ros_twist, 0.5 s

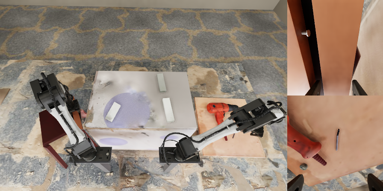R 160 -658 103, 3 7 -100, -53 -85 -8, 93. L 290 414 61, -1 -1 -100, 43 -90 0, 45. Camera -186 -30 1007, 55 -1 -84, 0 -100 2

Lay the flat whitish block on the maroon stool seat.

right_twist: {linear: {x: 0.000, y: 0.000, z: 0.000}, angular: {x: 0.00, y: 0.00, z: 0.00}}
right_gripper: {position: 0.094}
left_twist: {linear: {x: 0.009, y: 0.009, z: 0.090}, angular: {x: 0.03, y: -0.06, z: 0.01}}
left_gripper: {position: 0.044}
